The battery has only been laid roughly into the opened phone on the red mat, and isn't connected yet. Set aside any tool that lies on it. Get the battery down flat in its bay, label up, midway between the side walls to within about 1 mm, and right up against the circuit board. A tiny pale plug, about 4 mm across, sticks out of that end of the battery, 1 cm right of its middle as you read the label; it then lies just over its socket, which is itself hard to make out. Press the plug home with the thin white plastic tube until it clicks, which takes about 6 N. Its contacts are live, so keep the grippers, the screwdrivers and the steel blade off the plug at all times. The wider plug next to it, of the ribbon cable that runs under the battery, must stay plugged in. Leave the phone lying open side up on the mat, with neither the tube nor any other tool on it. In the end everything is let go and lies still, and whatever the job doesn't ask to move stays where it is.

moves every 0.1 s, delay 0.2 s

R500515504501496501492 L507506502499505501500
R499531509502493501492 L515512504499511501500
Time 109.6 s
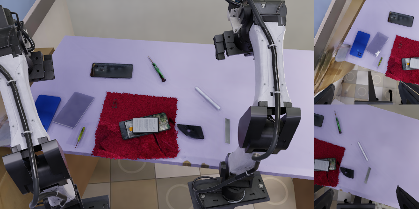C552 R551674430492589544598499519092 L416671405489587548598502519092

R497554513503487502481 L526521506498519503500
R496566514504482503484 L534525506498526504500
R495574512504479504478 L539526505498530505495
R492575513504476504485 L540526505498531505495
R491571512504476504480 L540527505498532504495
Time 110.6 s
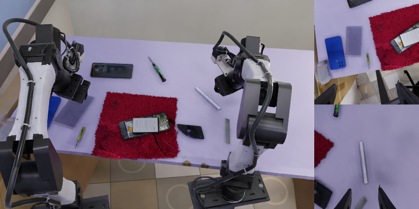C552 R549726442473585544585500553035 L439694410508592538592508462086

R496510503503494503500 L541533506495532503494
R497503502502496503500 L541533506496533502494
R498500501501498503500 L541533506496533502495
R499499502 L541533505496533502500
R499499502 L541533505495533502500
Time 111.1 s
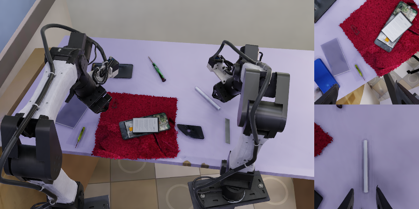C552 R548733443467584542579500561030 L454708413516595526570508429080

R500499502 L541533504495533502500
R499499502 L541533505496533501500
R499498502 L542530507497533500495
R500498502 L541526509497531500494
R501498502 L541521512499530499500
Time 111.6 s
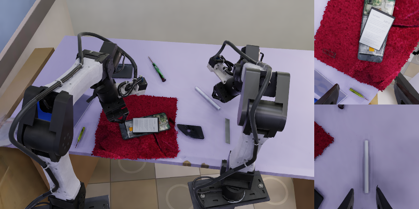C552 R548734443465584542579502562030 L469724415517598509536502407077

R501499502 L535518513501525498500
R500499502 L529517510501520497500
L520514508501514496500
L514511507502509496500
L511504506502506496500
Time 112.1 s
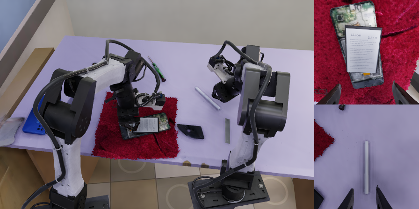C552 R548734444465583542578502562030 L479737416515599498507497400073

L509501502500504497500
L508501500499503497500
L508501500500503497500
L508500500500503497500
L508500500500503497500
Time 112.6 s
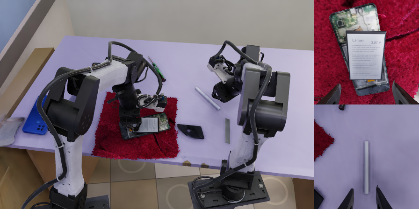C552 R548733444465583542578502562030 L481739418516599499503499400073

L507500499499503497500
L505499500
L503499501
L502498502
L501498503
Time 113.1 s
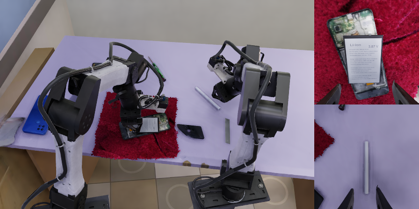C552 R548733444465583542578502562030 L482739418518598498501498400073

L501498503
L500498503
L500498502
hold
hold
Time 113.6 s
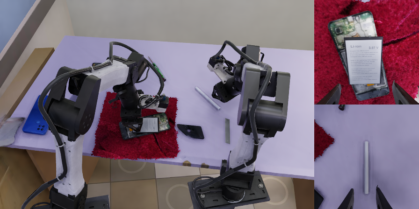C552 R548733444465583542578502562030 L483739418519598498500498400073

hold
L501505501501499499500
L503510501502498497500
L502514498
L497518490497498500500
L496516489496498501500
L496515490496498501500
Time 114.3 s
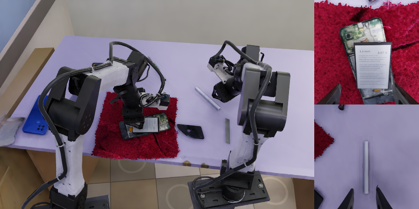C552 R548734444465583542579502562030 L484740421522597503500503400073

L496513490496498501500
L496513490496498501500
L496513490496498502500
L496513490496498502500
L496513490496498502500
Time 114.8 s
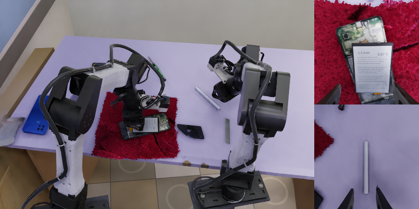C552 R548733444465583543579502562030 L484742421522597503500503400073

L496513490497498501500
L496513490497498501500
L495512489496498502500
L496510490496498502500
L496509490496498502500
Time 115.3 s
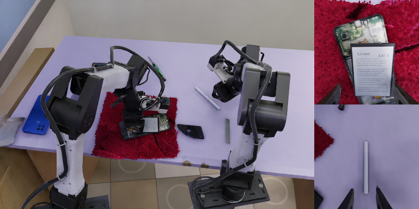C552 R548733444465583543579502562030 L484743421522597503500503400073

L496509490497498501500
L496508491497498501500
L497506492497499501500
L499503496
L499502497
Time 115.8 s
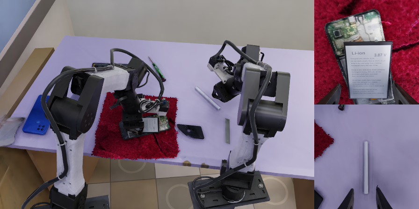C552 R548733444465583543579502562030 L484745419522598501500501400073

L499502497
L499501498
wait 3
L500501499
hold
L500501500500500500495
L500501500500500500495
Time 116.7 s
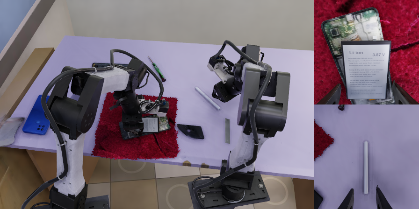C552 R548733444465583543579502562030 L483746418521598500501500400073

L500500500500500500495
L500500500500500500495
L500500500500500500495
L500500500500500500495
L500500500500500500495
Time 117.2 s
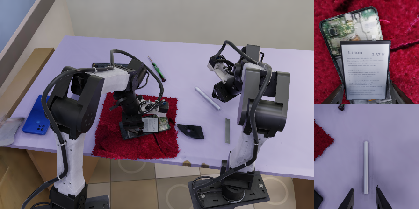C552 R548733444465583543579502562030 L483746418521598500501500400065

L500500500500500500495
L500500500500500500495
L500500500500500500495
L501494502502500500509
L502489503503500499500
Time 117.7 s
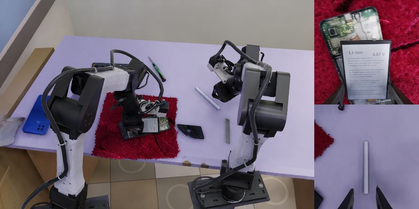C552 R548733444465583543579502562030 L483746418521598500501500400063

L502489504503500499500
L502489504504500499500
L502489505504500498500
L502489504504500499500
L501490503503500499500
L501490503503500499500
L501490504503500499500
L501491503503500499500
L501493503
L500496502
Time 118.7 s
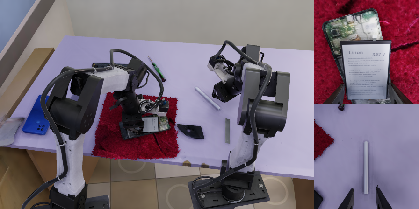C552 R548733444465583543579502562030 L484745419522598501501501400063

hold
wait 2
L497500500499496502500
L494500499498493505500
L492500499498489507500
L492499501499486508500
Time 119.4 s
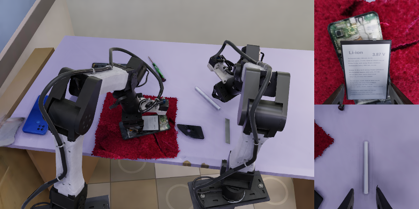C552 R548733444465583543579502562030 L483744418522598502502501400063

L492498503499485508500
L492497504499485508500
L494496506501488506500
L496497508502490505500
L498499508502493503500
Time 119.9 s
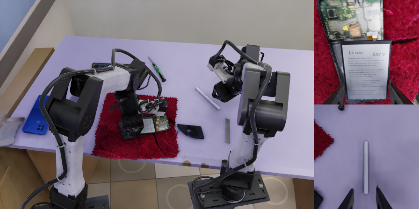C552 R548733444465583543579502562030 L480744416512599499517497402063

L499500509502496502500
L501501508502498501500
L501502506
L501502505
L501503505
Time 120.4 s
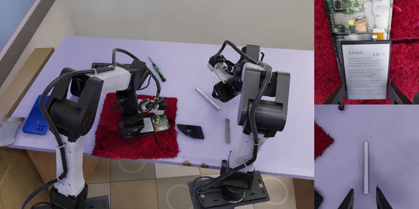C552 R548733444465583543579502562030 L479744416509600500523498403063

L500503506
L500504506
L500503506
L500503506
L500504505
L500503506
L500503504
L500503503
L500503503
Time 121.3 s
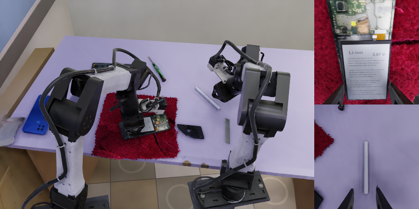C552 R548733444465583543579502562030 L479744416509600501524499403063

L500503502
L500502501
hold
hold
hold
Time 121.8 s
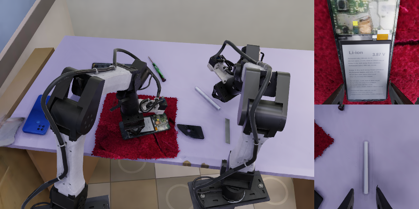C552 R548733444465583543579502562030 L479745417508600501524499403063

L501500500
L502500500
L503500500
L503501500
L504501500
L504501500500501500500
L504500500
L504500500
L503500500
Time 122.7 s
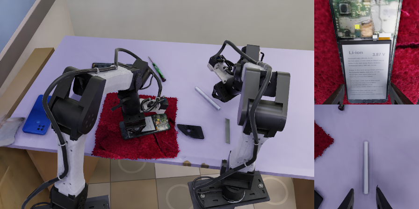C552 R548733444465583543579502562030 L480745418508600501524499403063

L502500499
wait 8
L500500499500501500500
L500500498
hold
hold
hold
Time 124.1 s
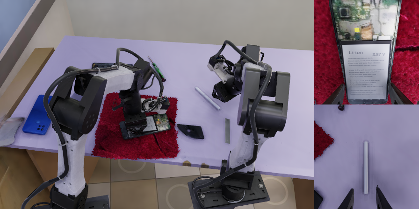C552 R548733444465583543579502562030 L481745418508600502523500403063

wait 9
L500500499500500500514
L500499499500500500509
hold
hold
hold
hold
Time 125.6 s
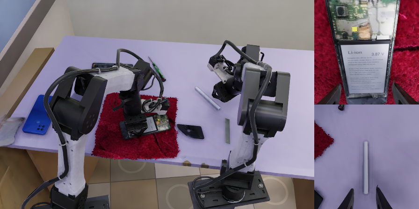C552 R548733444465583543579502562030 L481745417508600501523499403073

hold
L500497501501500499500
L501495502
L501488503504500498500
L502482505505500497500
L502485504504500497500
L501492503
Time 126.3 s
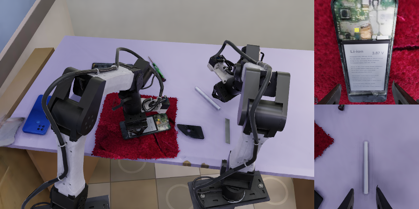C552 R548733444465583543579502562030 L481743418509600504523501403072

hold
hold
hold
R496503505 L492488499
R492507511 L484476497
R486514518 L466462494
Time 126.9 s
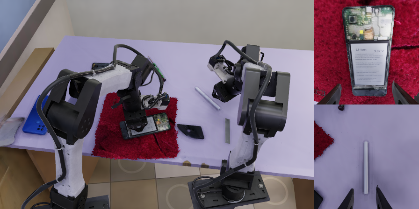C552 R548733444465583543579501562030 L482740418511599506523504403072

R481518523500500500500 L451455497503500498500
R479520526 L438459495503501498500
R480521526 L433468491502502498500
R483521523 L431476487500504499500
R486522520 L431480484499505499500
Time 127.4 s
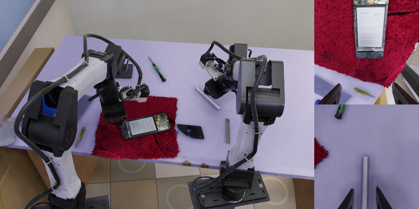C552 R541739453464582544577500563030 L463724414511599507526504404072

R492520512 L435481485500506499500
R496519505 L439480488501507499500
R500515501 L450480493502508499500
R499513498 L457479498504507499500
R499513496 L470484501504507499500
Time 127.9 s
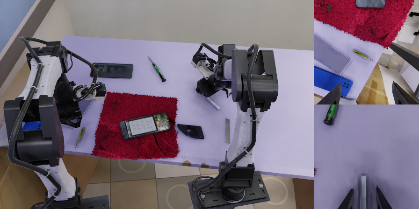C552 R537746460464582545578500562030 L434716406511599504528500404072

R499512494 L479488502503505499500
R499511493 L490492503502504499500
R499511493 L495495504502503499500
R499511493 L497497505
R499511492 L498497504
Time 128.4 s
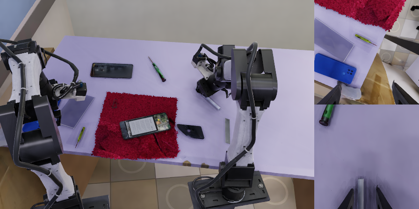C552 R537747461464581546579499562030 L424712405512599505523503403072

R499510492 L498497504
R499509493 L498497504
R499507493 L498498504
R500505495 L499499502
R500502497
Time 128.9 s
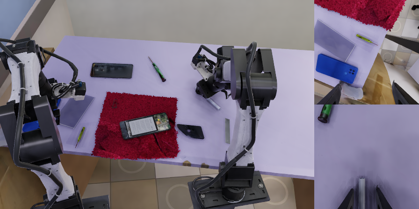C552 R536749460465582545579500562030 L423711405512599507522504402072

R500502498 L500502501
R500502498 L500502501
R500502498
R500502498
R500502498
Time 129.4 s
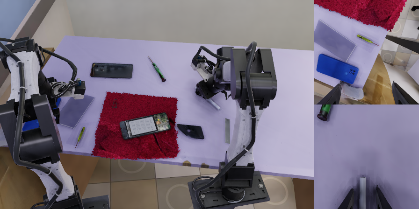C552 R536749460465583544579500562030 L423711406513599507522504402072

R500502498
R500502498
R500502498
R500502498
R500502498500500500470
R500502498500500500470
R502502498499500500492
R502501499499500500492
R502501499499501499492
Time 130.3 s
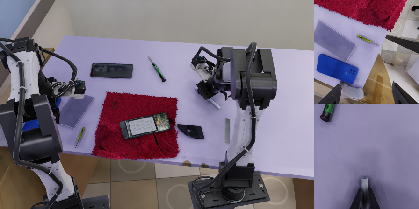C552 R536749460464582544578501562008 L423711406513599507522504402072

R503502499
R502501499
R502501499
R502494501502500500492
R502486503504500500492
R501472505508500499492
R501459508512501499492
R492454501508503498492
R482454491502506496492
R471466477493510495492
R468473471489514493492
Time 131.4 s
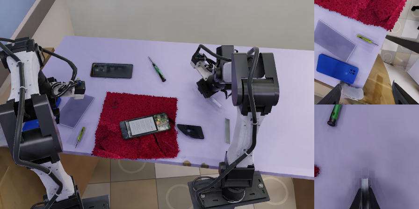C552 R535743457467582546579497561008 L423711406513599507522504402072

R468476471487517492492
R468473476488519492492
R466468482491521493492
R464468482492522494492
R462472480491522494492
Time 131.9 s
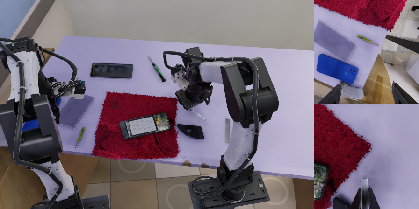C552 R520742434485597520584502554008 L423711406513599507522504402072

R459477478489522495492
R460485479489521496492
R461488480489521497492
R470495493495516500492
R477500505501511504492
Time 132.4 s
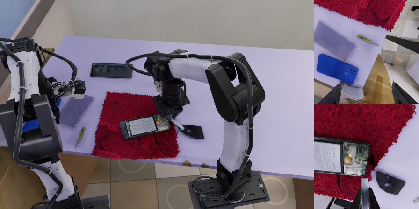C552 R507737418503600498593498537008 L423711406513599507522504402072

R485500510503507505492
R488499510503504505492
R490497507502502504492
R491496506502502504492
R492495505502501504492
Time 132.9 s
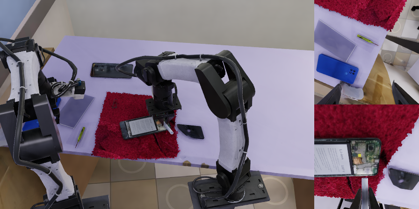C552 R503739416505600494596497527008 L423711406513599507522504402072

R492495505502501504492
R492495505502500504492
R493495505502500504492
R494495504501500503492
R495495503
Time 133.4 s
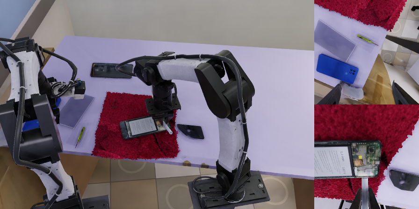C552 R502739416504600495597497526008 L423711406513599507522504402072

R496495504
R496495504
R497495504
R497496504
R498497503
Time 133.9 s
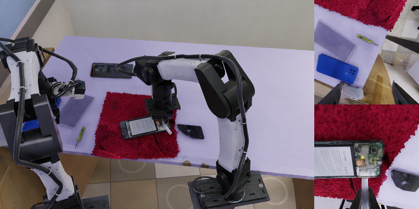C552 R502739416503600494597499526008 L423711406513599506522504402072

R499498502
R500498501
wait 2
R497502501
R495504501
R494505500
R495508499
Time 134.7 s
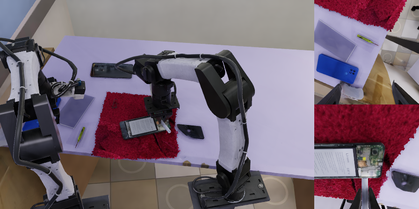C552 R501738417502600495597500526008 L423711406513599506522504402072

R495511499
R497512498
R499513497
R500513497
R501513496
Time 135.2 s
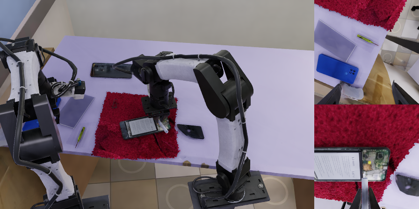C552 R499739418500600497597501526008 L423711406513599506522504402072

R502513495498501498492
R503512494497501498492
R504512493497501497492
R505512492496501497492
R505512492497500497492
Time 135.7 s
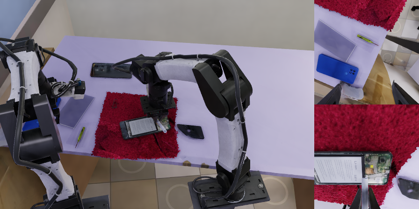C552 R497740419499600499597502526008 L423711406513599506522504402072

R505512492496500497492
R505511492497500497492
R505508494497500497492
R503504496
R502501499
hold
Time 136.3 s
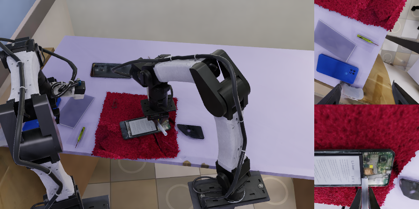C552 R498742417501600496597500526008 L423711406513599506522504402072

hold
R502502498
R502504498499500499492
R502504497
R501503499
R501505498498500499492
R502506498
